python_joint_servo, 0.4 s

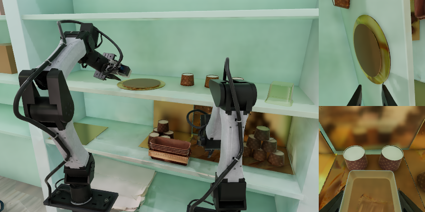R joints 14 100 29 42 21 11, 411 -185 64, 89 -13 -44, -15 -99 -1, 75. L joints 9 66 87 -61 28 111, 298 199 367, 75 -35 -56, -51 24 -83, 27. Camera -522 -154 553, 92 21 -34, 23 -97 0
right.servo_j([0.251, 1.739, 0.509, 0.738, 0.364, 0.187])
right.gripper.move(0.075)
left.servo_j([0.153, 1.144, 1.516, -1.071, 0.486, 1.945])
left.gripper.move(0.027)

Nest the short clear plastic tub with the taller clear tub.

right.servo_j([0.237, 1.713, 0.485, 0.733, 0.352, 0.184])
right.gripper.move(0.074)
